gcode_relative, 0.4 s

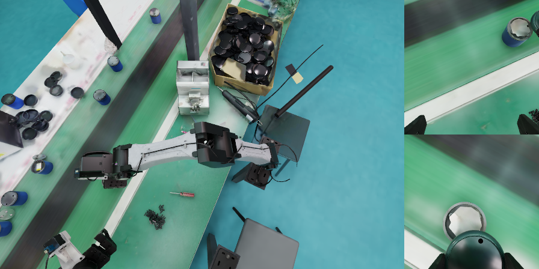R 490 76 77, 44 27 -86, 52 -85 0, 57. L 405 268 138, 53 -23 -82, -39 -92 1, 93. Camera 153 3 778, 15 -28 -95, -90 -43 -2

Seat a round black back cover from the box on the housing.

T1 G91 G1 X12.5 Y13.9 Z-4.5 A0.1 B-0.1 C-0.1 S55.2
T2 G91 G1 X0.0 Y0.0 Z0.0 A0.0 B0.0 C0.0 S94.5
